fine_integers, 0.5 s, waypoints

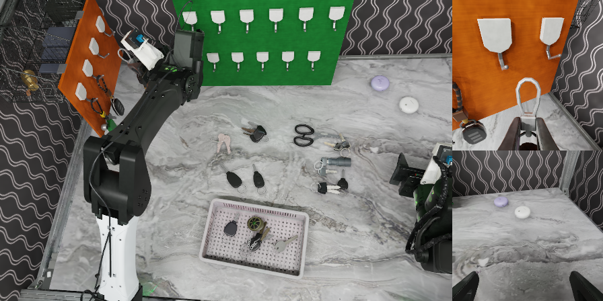R 364 -343 88, 93 -16 -33, -18 -98 -4, 90. L 557 336 222, 43 88 -21, 90 -43 5, 15. Camera -3 -1 868, 44 13 -89, 7 -99 -11
36387,-34261,8765,24900,-2652,17678,9020,55689,33606,22196,-17138,-11240,-14258,1541

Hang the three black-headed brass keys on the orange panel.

36394,-34265,8789,24890,-2654,17688,9020,55146,33932,23360,-16581,-11358,-14425,1126
